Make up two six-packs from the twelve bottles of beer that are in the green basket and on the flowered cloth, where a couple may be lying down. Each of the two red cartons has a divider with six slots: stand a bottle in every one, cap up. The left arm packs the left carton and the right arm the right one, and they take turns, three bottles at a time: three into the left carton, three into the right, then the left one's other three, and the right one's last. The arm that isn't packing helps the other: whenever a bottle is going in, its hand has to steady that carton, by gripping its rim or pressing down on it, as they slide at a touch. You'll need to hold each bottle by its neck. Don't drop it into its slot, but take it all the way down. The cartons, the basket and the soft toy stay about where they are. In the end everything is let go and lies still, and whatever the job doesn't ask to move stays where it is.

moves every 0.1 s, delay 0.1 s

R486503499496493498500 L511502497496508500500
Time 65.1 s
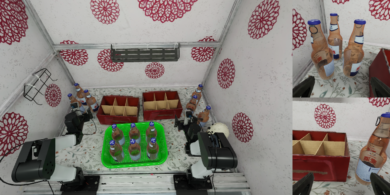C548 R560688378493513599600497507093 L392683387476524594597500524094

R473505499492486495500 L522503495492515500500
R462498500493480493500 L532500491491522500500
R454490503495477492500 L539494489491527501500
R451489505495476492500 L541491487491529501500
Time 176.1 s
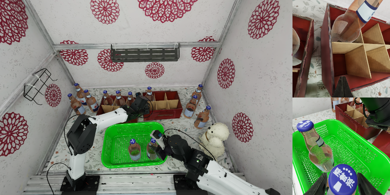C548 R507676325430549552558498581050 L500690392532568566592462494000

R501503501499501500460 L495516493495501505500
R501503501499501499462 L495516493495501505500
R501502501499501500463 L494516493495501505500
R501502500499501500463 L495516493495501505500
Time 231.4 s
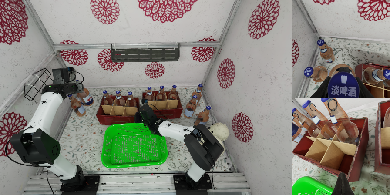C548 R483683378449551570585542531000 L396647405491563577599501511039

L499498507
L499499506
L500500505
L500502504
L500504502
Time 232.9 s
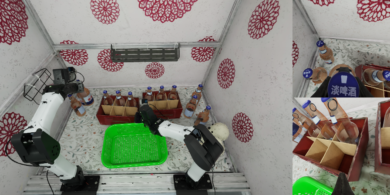C548 R483683378449551570585542531000 L397647405492563577599501510039

L534472467497510499490
L537461463500511499490
L541454462503512499490
L543453463504512499490
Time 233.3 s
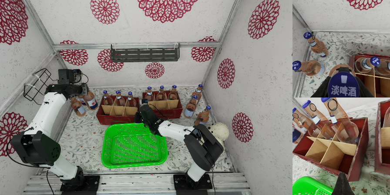C548 R483683378449551570585542531000 L406648400498569573600501502039

L543458465504512499490
L544467470502513499490
L544475475500513499490
L545479478499512500490
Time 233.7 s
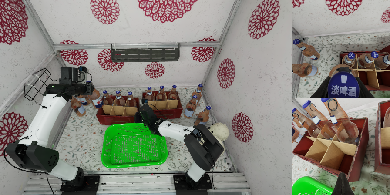C548 R483683378449551570585542531000 L420639394508566575599501489039

L531482482499509500490
L531486487499508500490
L532491491498508500490
L538494494498509500490
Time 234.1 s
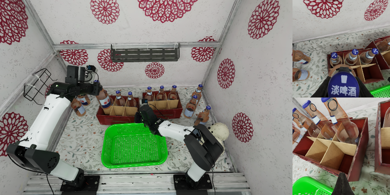C548 R483683378449551570585542531000 L433635390518565574597501476039

L529497496497507500490
L533500495497508500490
L534500494497508500490
L540500494497509501490
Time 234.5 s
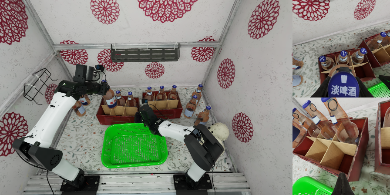C548 R483683378449551570585542531000 L444635390524566571595501468039

L530498494497507500490
R498503502 L532498494497507500490
R495505503501500501500 L533498493497508500490
R493507504 L537498493497508501490
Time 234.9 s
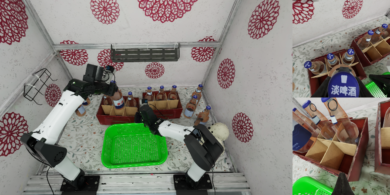C548 R483682378449551570585542531000 L457636390530567568591501458039

R493508504 L529498494497506501490
R495514504 L526501492497506501490
R498518504 L520503492497505501490
R499520504 L518504492497504501490
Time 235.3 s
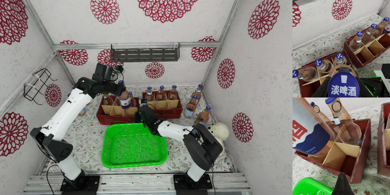C548 R481682378448549570584543532000 L468637390535567565587502451039

R499520503 L515503494497503501490
R500521502 L510503496498502500490
R500521502 L506502496
R500521502 L502501496500500499490
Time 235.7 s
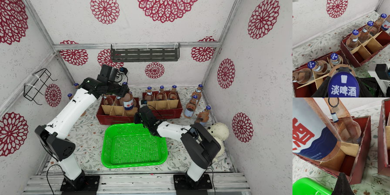C548 R481685378448549570584543532000 L472640390537569563586502448039

R500520502 L500503496
R500519502499501498500 L499505495
R500519502 L497503492498500500490
R500520502498501498500 L497498491
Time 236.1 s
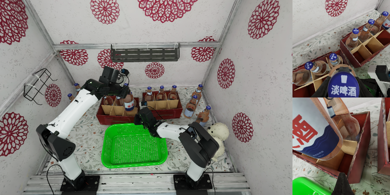C548 R481688378448549570584543532000 L473643390536570562585501448039

R501518501498501498500 L497492491
R501516501 L497492491
R501515501498501498500 L497492491
R501516501498501498500 L497492491
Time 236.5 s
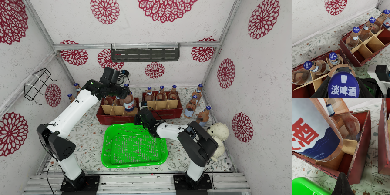C548 R481689378448549570584543532000 L473644390536570561585501448039

R501516501498501498500 L497492491
R501516501498501498500 L497492491
R502515500498501497500 L497492491
R503515498497501497500 L497491491
R504515497496501496500 L497492492
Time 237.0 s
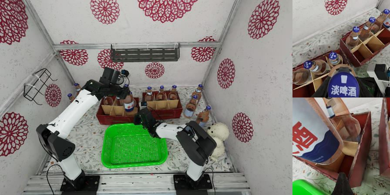C548 R481689379448547571584544532000 L472644390536570562585501448039

R504515497496500496500 L498496494
R504514497496500496500 L499501496
R504514497496500496500 L500506499
R504514497496500496500 L500507500
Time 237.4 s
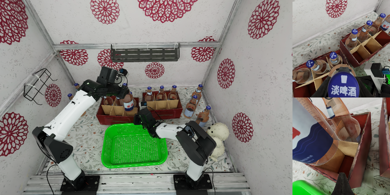C548 R480689379448547572584544532000 L472641388537568563586501448039

R504514497496500496500 L501505501
R504514497496500496500 L501504502
R504514496496500496500 L501503502
R504514496496500496500 L501503502
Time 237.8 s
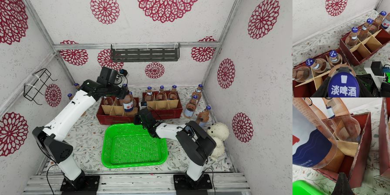C548 R480689379448547572584544532000 L472641388537569562585501448039

R504514497496500496500 L503504503
R504514497496500496500 L504505504
R504514497496500496500 L505507504
R504514496496500496500 L506509505
R504514497496500496500 L507510505501500500490
R504514496496500496500 L508511507
R504514496496500496500 L507511508
R504514497496500496500 L505508509503499499490
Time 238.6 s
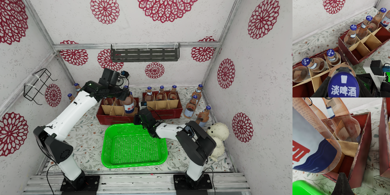C548 R480689379448547572584544532000 L473644387537571560585500447039

R504514496496500496500 L504509510504499498490
R504514496496500496500 L503510508504499498490
R504514497496500496500 L501508506504499498490
R504514497496500496500 L500501505504499498490
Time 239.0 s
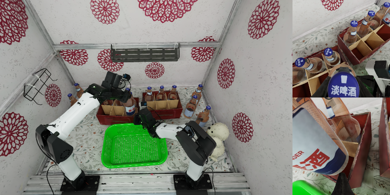C548 R480689379448547572584544532000 L474651388537572559585500447039

R504514497496500496500 L500495503505499498490
R504514496496500496500 L499492502505499498490
R504514496496500496500 L499493501505499498490
R504514497496500496500 L498493500504499498490
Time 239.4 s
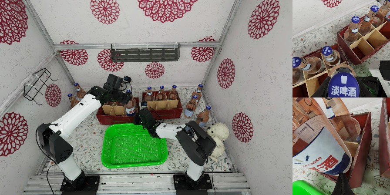C548 R480689379448547572584544532000 L474655389536572559585500447039

R504514497496500496500 L498492499504499498490
R504514497496500496500 L498488500504499498490
R504514496496500496500 L498487500505499498490
R504514497496500496500 L498486500505499498490
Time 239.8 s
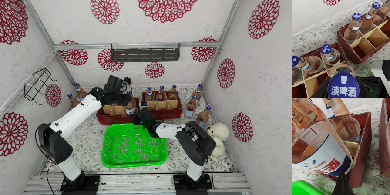C548 R480689379448547572584544532000 L474657388536573558585500447039

R504514497496500496500 L498486500505499498490
R504514497496500496500 L498485500504499498490
R504514496496500496500 L498486500504499498490
R504514496496500496500 L499487500504499498490
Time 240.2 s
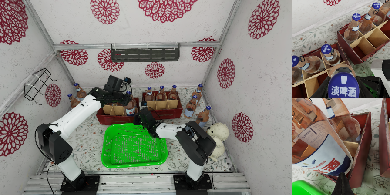C548 R480689379448547572584544532000 L474656388536572559585500447039

R504514497496500496500 L499490501503499498490
R504514497496500496500 L500494502
R504514497496500496500 L500500502
R504514496496500496500 L500503502
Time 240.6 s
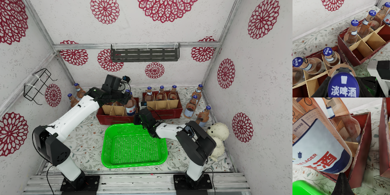C548 R480689379448547572584544532000 L474653388538569561585500448039

R504514496496500496500 L500503501
R504514496496500496500 L500504501
R504514497496500496500 L501506505501500500490
R504514496496500496500 L501508509503500499490
R504514496496500496500 L502518509503500499490
R504514496496500496500 L502524509504501498490
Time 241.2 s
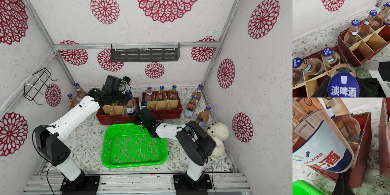C548 R480689379448547572584544532000 L474655389538569562585500448039

R504514497496500496500 L502529506504501499490
R504514496496500496500 L501529504504501498490
R504514497496500496500 L502525503504501498490
R504514497496500496500 L501520504505501498490
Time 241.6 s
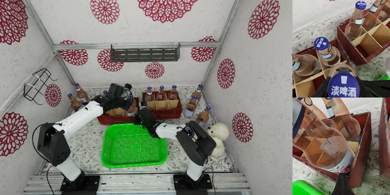C548 R480689379448547572584544532000 L474670389537571560585500448039

R504514496496500496500 L502513504505501498490
R504514496496500496500 L502510503504501498490
R504514496496500496500 L501507503504501498490
R504514497496500496500 L501506503503501499490
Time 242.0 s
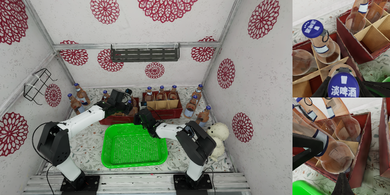C548 R480689379448547572584544532000 L474678388537571560585500448039

R504514497496500496500 L500507502
R504514497496500496500 L499511500500501501490
R504514496496500496500 L495524493495501504490
R504514496496500496500 L492536488490501507490
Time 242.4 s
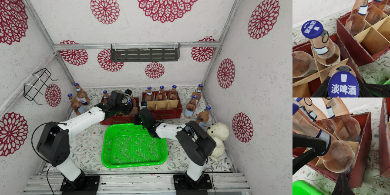C548 R480689379448547572584544532000 L474678389538568562585500448039

R504514496496500496500 L491536487490501507525
R504514497496500496500 L490536486489501507525
R504514496496500496500 L487514481493501505523
R504514496496500496500 L480505469491501506500
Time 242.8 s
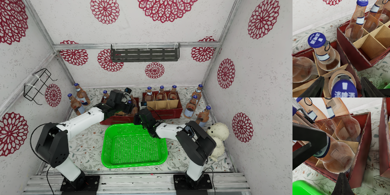C548 R480689379448547572584544532000 L475673391541561568585500448062

R504514497496500496500 L474505459485501510500
R504514497496500496500 L471512455480501513500
R504514497496500496500 L463535466475497516500
R504514496496500496500 L455552479473494516500
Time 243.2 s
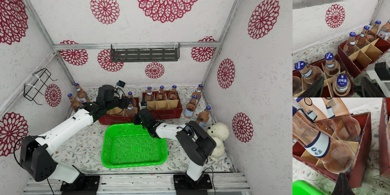C548 R480689379448547572584544532000 L472649385546547575585500448063

R504514496496500496500 L460569485471494517500
R504514497496500496500 L471576485471496517500
R504514497496500496500 L484575482472499516500
R504514496496500496500 L489571482473501515500
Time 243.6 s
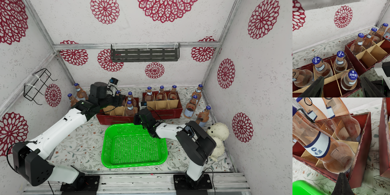C548 R480689379448547572584544532000 L463647386540549577589500454063

R504514497496500496500 L489570482474501515500
R504514497496500496500 L480565486475498514500
R504514496496500496500 L466562490476494513500
R504514497496500496500 L454556494478491511500
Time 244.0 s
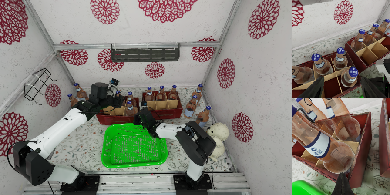C548 R480689379448547572584544532000 L462650386539553575589500454063

R504514496496500496500 L448550496479489510500
R504514497496500496500 L447548494479489509500
R504514497496500496500 L449547491479490508500
R504514497496500496500 L451545490480490507500
